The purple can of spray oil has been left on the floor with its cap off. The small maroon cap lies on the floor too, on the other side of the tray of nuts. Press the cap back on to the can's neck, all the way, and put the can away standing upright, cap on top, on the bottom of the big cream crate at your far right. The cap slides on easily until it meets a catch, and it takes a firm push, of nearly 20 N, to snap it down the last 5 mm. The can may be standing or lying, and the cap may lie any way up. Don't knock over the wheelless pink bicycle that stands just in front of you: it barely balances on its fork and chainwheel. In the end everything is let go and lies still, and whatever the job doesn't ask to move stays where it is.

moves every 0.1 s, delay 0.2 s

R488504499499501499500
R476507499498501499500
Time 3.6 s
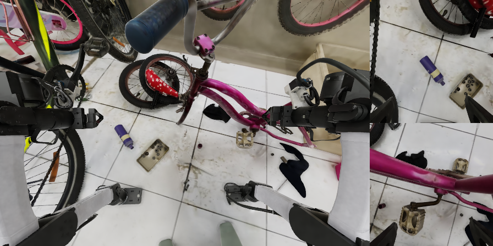C565 R588606308498587549600501502092 L412607306501587549600498502092

R465509497498502498500
R464506495500505497500
R464505493502507497500
R479501495503508497500
R480500494505509498500
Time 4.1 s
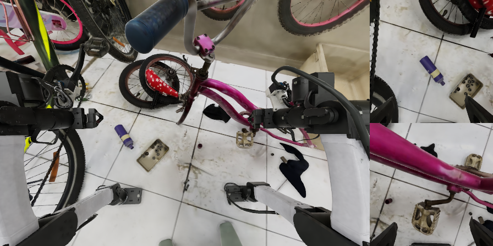C565 R575611307497590544600500506092 L412607306501587549600498502092

R475501492506508497500
R467502488507507497500
R477499492507508498500
R479497491510509499500
R476496489512508500500
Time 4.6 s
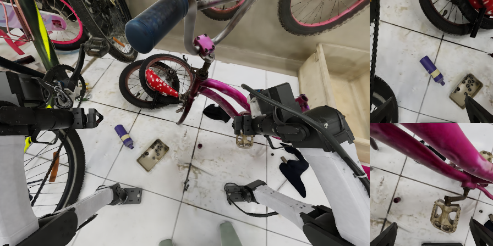C565 R560615303501589545600496505092 L412607306501587549600498502092

R470497485513507501500
R480495490512508501500
R480499494513508502500
R476503495515508503500
R474505494515507503500
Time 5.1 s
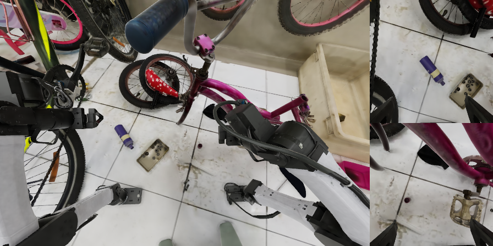C565 R547616297503585553600495503092 L412607306501587549600498502092

R477511501514508502491
R479517509514509501491
R480525512512509498495
R488517509509507498500
R490518507510506498491
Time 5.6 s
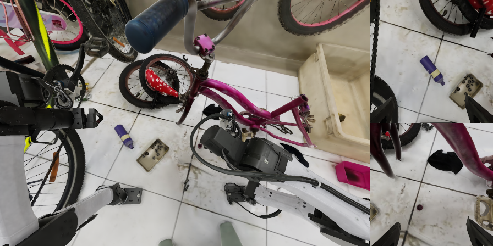C565 R535623296503577564600498498083 L412607306501587549600498502092

R488521508512505499492
R485531507511505497500
R490524506509505496500
R492523503510505498491
R491525502513504500491
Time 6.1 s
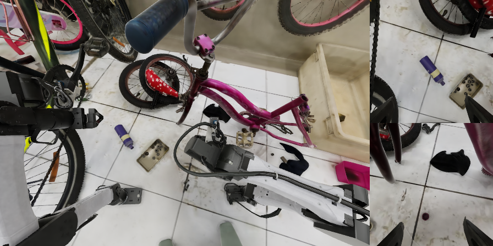C565 R528636298508571570600496493075 L412607306501587549600498502092

R491533500514504498495
R496525500511504497500
R500523499512504498490
R500520498514503501490
R501523496513502499495
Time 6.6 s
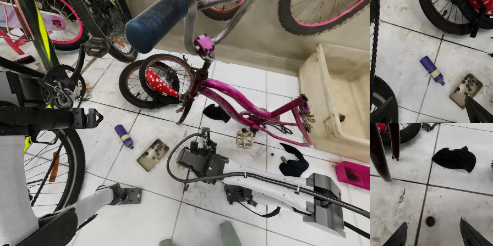C565 R524651298511562578599496489061 L412607306501587549600498502092

R502519496512502498500
R502511498511502499500
R502507498510502500494
R502505498509502500494
R502505498508502500500
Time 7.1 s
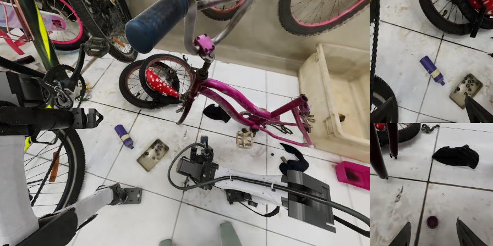C565 R524660296512554583599497488055 L412607306501587549600498502092

R502504498508501500500
R502503498508501500500
R502503498507500500500
R501503499507500500500
R501501499506500500500
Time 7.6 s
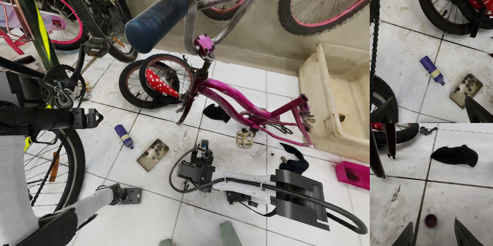C565 R524664295512549586599499487051 L412607306501587549600498502092

R501498499505501499500
R500496500505501500500
R499495500505500500500
R499495500504500499500
R499495500504500499500
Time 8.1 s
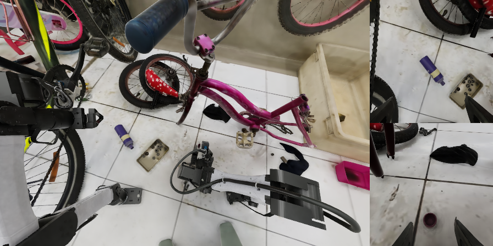C565 R525666295513547587599499486051 L412607306501587549600498502092

R499495500504500499500
R499495500504500499500
R499495500504500499500
R499495500504500499500
R499495500504500499500
R499496500
R499496500
R499497500
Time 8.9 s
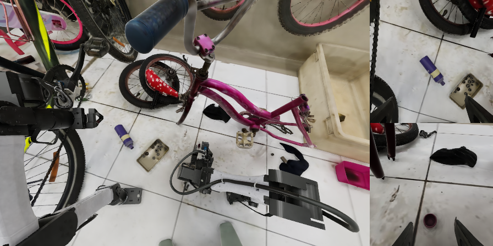C565 R525665294513545588599499486051 L412607306501587549600498502092

R498497500
R499497501
R498497501
R499497500
R499498500
R499498500
R499497500
R499498500
R499504503
R499510506
R502520509
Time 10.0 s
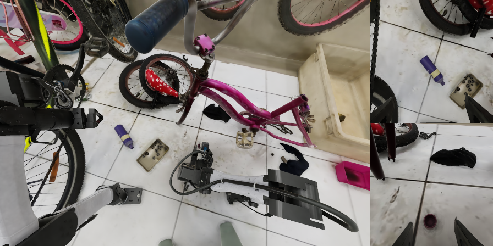C565 R525665295513545589599500486051 L412607306501587549600498502092

R506527511499499496500
R509528511499500494500
R508526509498499494500
R506521505498499495500
R505517503498499495500
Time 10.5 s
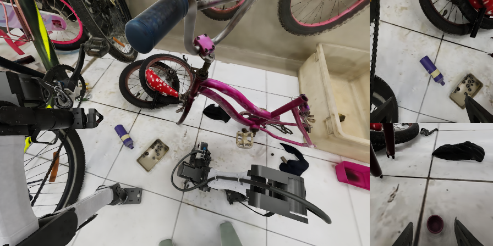C565 R524675298511543590599504486051 L412607306501587549600498502092

R504512502498499496491
R504508502498500497491
R503504502498500498491
R503503503498500499494
R502503503
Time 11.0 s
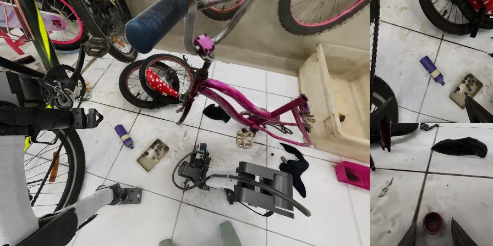C565 R524678298512543589599500487040 L412607306501587549600498502092

R502503502
R502503502
R502503502
R502503502498500499463
R502503502498500499463
R502503502498500499476
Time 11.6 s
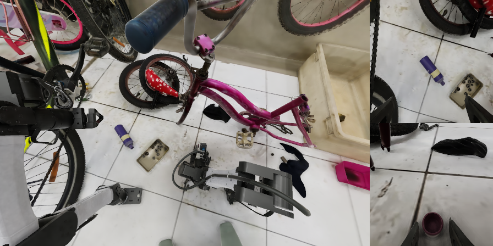C565 R525678298512543589599500487025 L412607306501587549600498502092

R502503502498500499476
R502503502498500499476
R501496502494500500490
R500489501491500501490
R496486502484501503490
R489484505481502507490
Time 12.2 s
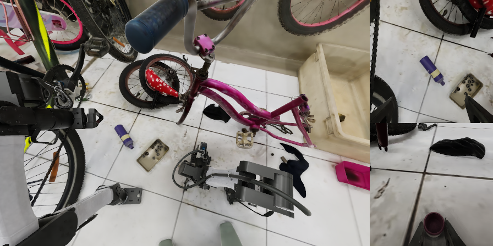C565 R527678298515546587599495485025 L412607306501587549600498502092

R484489508479503510490
R483496507478503510490
R485502505477502509490
R486503503476502509490
R487502501476502508490
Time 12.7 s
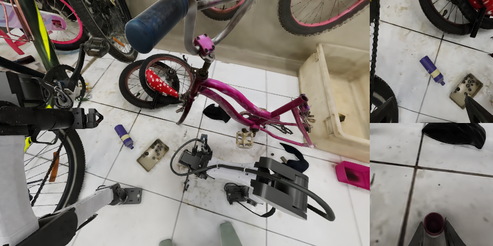C565 R528677300520569569598490481025 L412607306501587549600498502092

R487502500475502508490
R488501498475502510490
R488501496475502511490
R488498493475502512490
R488496492475502512490
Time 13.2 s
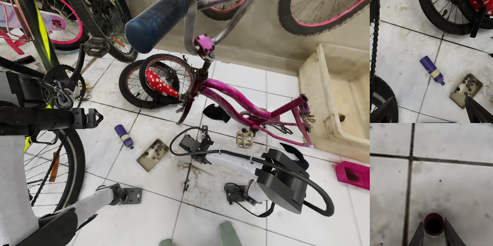C565 R528678302519587546597490477025 L412607306501587549600498502092

R487492492475503513490
R486488494477503515490
R484486496479504516490
R485486495481503515490
R485493496484502513490
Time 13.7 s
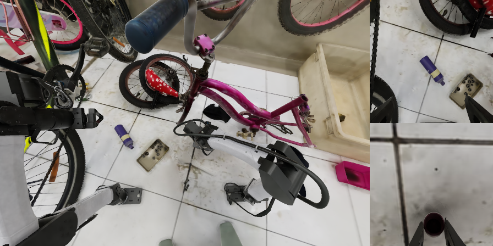C565 R529676300512598514596493473025 L412607306501587549600498502092

R486499497487501511490
R488505498490501508490
R490508499491500507490
R491507501493500506490
R491504502495500505490
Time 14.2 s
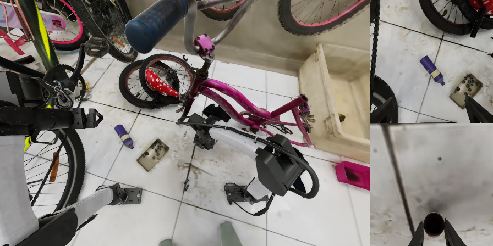C565 R527678298502600493595496469025 L412607306501587549600498502092

R492502502497500504490
R493502501498500503490
R494501501499500502527
R494501501499499502527
R494501501499499502521
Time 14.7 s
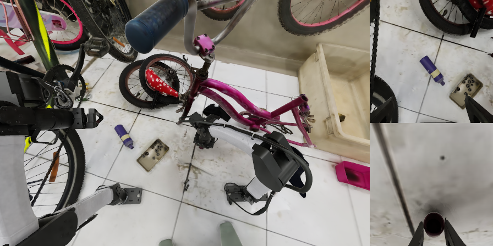C565 R527679298499600490595498469027 L412607306501587549600498502092

R493499502
R493498502
R494498502
R494489501504500501500
R493481500507500499500
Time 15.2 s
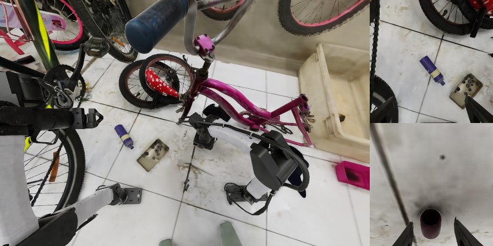C565 R527680297500599489595497469050 L412607306501587549600498502092

R493473495513500496500
R492466491519499493500
R494466488524500491500
R500472485525502489500
R504476486527504489500
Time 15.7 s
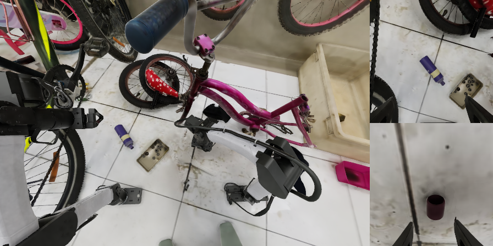C565 R523673294504600503596497473050 L412607306501587549600498502092

R505475488529504492500
R504473493530505495500
R504473496531505497500
R504478504531505496500
R505483511531505495500
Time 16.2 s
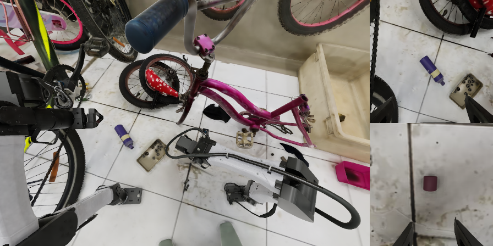C565 R523666287515593533596494473050 L412607306501587549600498502092

R504487518531504495500
R503489521532503494500
R502491520531502493500
R501491518531501493500
R500492515530500494500
